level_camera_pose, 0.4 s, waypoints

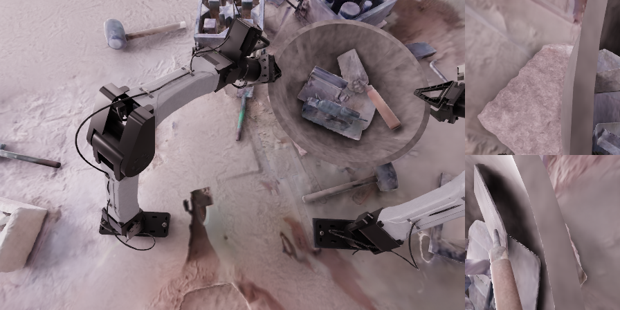R 507 603 331, -57 59 57, 63 76 -15, 50. L 98 605 410, 66 68 32, 75 -62 -22, 50. Camera 762, -2 96 27, 100 2 0
R627651333443559557563576485050 L525651353566568532575438478050

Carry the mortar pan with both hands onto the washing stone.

R628652332445562556567572485076 L524653352565570530575435486076
